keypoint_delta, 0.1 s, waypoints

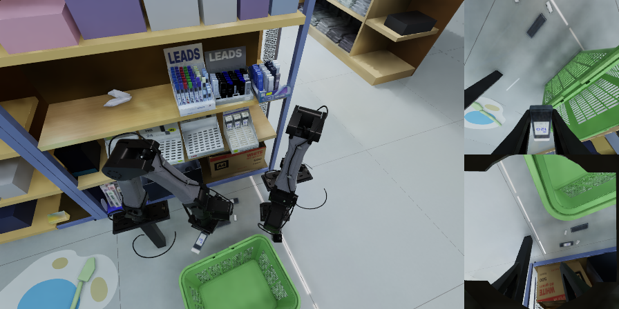R 164 911 390, -2 99 14, -100 -2 -1, 64. L -102 897 332, 0 100 -5, 90 -2 -43, 32. Camera 1191, 0 79 62, 100 0 0

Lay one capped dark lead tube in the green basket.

R507500500510498499501501508 L539497435459501510520499490
